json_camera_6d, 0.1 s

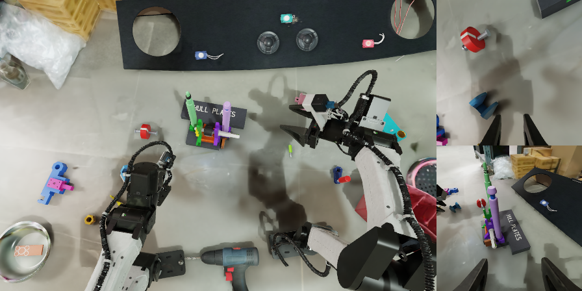R 188 -74 655, -84 -32 43, 47 -84 27, 59. L -197 92 742, -14 -29 95, 82 50 27, 25. Camera 829, 0 -31 -95
{"right": {"position": [0.188, -0.074, 0.655], "rotation": [-0.278, -0.431, -0.859, 0.465, -0.842, 0.272], "gripper": 0.059}, "left": {"position": [-0.197, 0.092, 0.742], "rotation": [0.550, -0.818, -0.169, 0.824, 0.498, 0.270], "gripper": 0.025}}

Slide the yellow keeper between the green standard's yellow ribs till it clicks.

{"right": {"position": [0.192, -0.076, 0.659], "rotation": [-0.295, -0.455, -0.840, 0.487, -0.828, 0.277], "gripper": 0.060}, "left": {"position": [-0.222, 0.120, 0.743], "rotation": [0.218, -0.976, -0.016, 0.966, 0.213, 0.146], "gripper": 0.024}}
